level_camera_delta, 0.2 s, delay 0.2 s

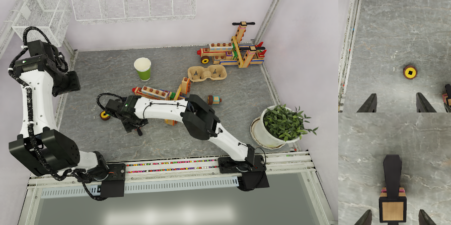R -173 802 366, -10 97 24, 89 -2 46, 55. L -399 602 437, -10 91 39, 97 0 26, 45. Camera 844, -2 88 47, 100 2 0

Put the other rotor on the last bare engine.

R496513502501498500501 L500500500500500500501
